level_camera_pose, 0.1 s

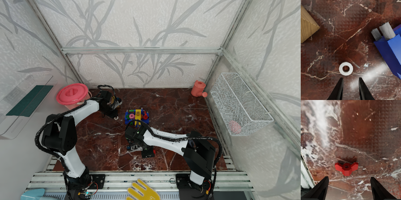R -8 732 211, 13 99 5, -9 -4 99, 70. L -264 735 461, 19 95 26, 85 -2 -53, 22. Camera 797, 0 77 64, 100 0 0
R498683303513599505491496599070 L434684365519595526585498447022

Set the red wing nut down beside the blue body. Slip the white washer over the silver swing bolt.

R500685302518598504491498600070 L431686363513597522587500450022
